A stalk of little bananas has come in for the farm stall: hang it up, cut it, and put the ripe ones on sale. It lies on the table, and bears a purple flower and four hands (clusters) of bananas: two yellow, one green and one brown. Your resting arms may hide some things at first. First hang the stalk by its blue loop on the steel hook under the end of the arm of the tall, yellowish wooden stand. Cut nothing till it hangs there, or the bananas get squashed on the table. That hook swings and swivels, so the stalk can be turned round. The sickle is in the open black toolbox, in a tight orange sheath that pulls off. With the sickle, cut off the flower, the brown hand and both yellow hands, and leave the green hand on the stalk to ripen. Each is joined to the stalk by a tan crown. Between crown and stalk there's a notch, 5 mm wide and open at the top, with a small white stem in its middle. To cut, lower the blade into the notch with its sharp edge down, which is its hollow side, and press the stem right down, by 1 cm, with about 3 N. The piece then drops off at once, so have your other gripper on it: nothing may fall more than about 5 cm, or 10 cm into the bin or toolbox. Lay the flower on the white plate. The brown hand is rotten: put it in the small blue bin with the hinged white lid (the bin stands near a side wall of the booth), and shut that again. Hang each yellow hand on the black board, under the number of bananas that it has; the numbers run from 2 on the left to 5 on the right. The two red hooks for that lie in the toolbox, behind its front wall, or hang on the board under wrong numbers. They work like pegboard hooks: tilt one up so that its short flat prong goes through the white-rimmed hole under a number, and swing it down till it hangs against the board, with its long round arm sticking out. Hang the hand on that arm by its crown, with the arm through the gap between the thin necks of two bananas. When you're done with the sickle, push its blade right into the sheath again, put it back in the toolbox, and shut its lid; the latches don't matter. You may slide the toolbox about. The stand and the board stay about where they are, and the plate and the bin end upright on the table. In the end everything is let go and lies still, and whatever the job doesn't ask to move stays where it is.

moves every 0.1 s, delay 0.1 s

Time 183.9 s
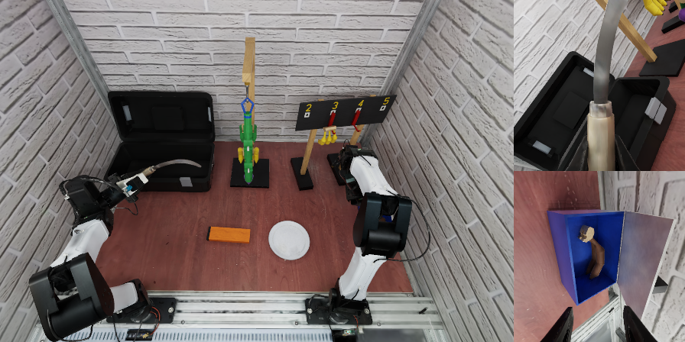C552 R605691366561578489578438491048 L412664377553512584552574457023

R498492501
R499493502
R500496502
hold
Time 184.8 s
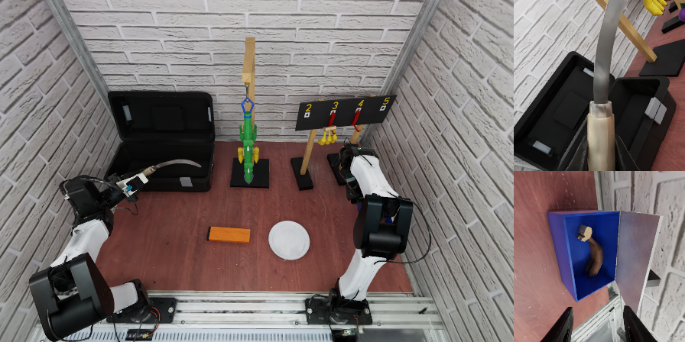C552 R604689367561579491578439489042 L412664377553512584552574457023

R510480483512493530473
R517481483511492531486
R524489491506491528490
R529492499503490526500
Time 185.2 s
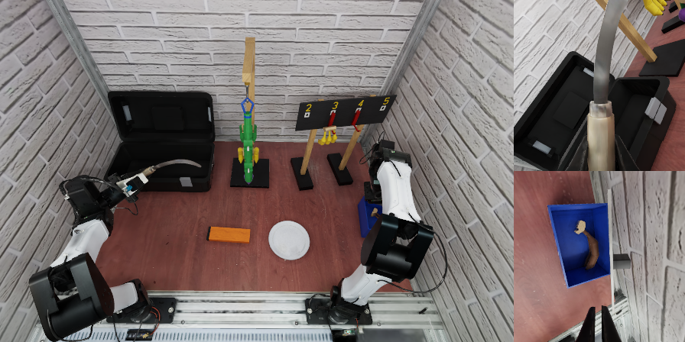C552 R611680360542591502589460481006 L412664377553512584552574457023

R526508502501490522496
R520528502499490520500
R502544502497490516500
R491546506499491513500
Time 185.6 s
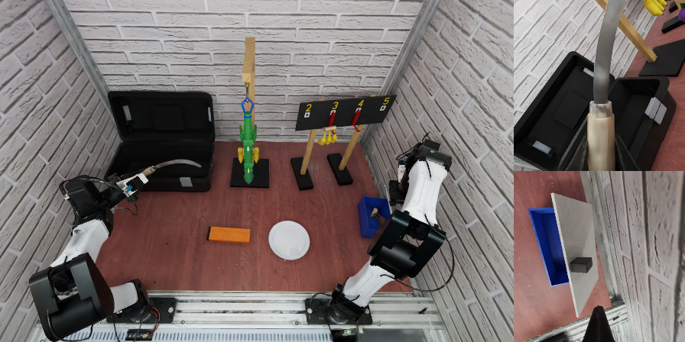C552 R623678358526596505595475481000 L412664377553512584552574457023

R478544509500493507500
R473539512501495502500
R470535514502496498500
R473530513504499495500
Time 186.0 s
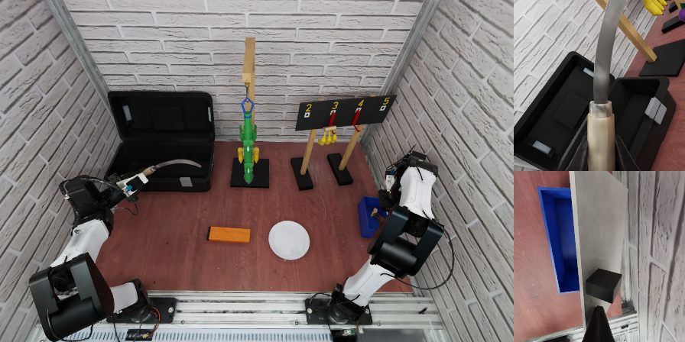C552 R616691358519598502598481489000 L412664377553512584552574457023

R482531510504501493500
R489534508504503492500
R496531507503503494500
R500527507504503495500
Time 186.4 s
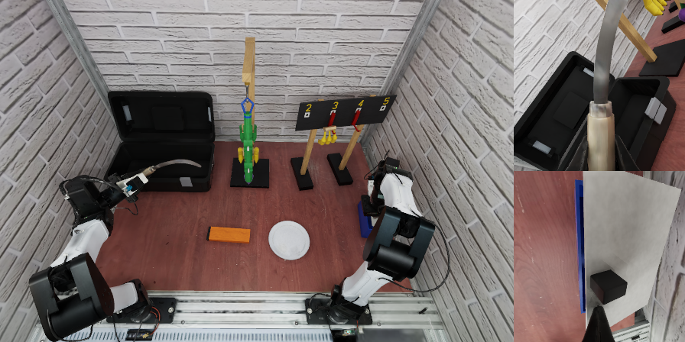C552 R608701359524597502597476491000 L412664377553512584552574457023

R503523507504502497500
R502525506503501498500
R500520504
R500515504
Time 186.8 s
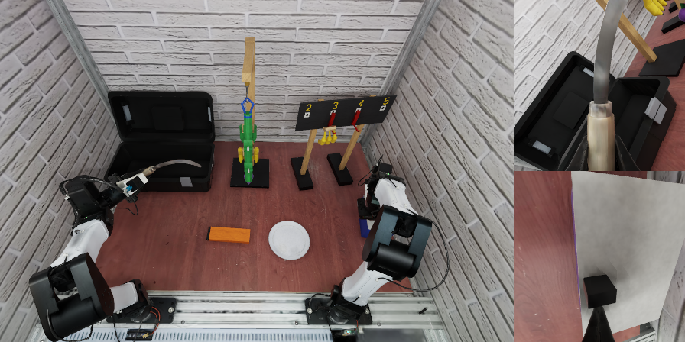C552 R609706360528596504595472489000 L412664377553512584552574457023

R490494504500500498500
R481474504499500497500
R473455504499500496500
R474441503500502495500
